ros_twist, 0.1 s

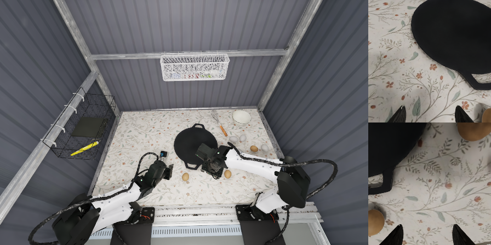R 187 -87 86, 14 7 -99, -41 -90 -12, 54. L 239 142 77, 73 -33 -60, -34 -93 10, 55. Camera -132 45 890, 64 0 -77, -2 -100 -2

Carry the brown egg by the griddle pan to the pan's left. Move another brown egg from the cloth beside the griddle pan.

right_twist: {linear: {x: 0.001, y: -0.102, z: -0.008}, angular: {x: -0.14, y: -0.03, z: 0.03}}
right_gripper: {position: 0.055}
left_twist: {linear: {x: -0.099, y: -0.093, z: -0.004}, angular: {x: 0.01, y: 0.13, z: -0.23}}
left_gripper: {position: 0.053}
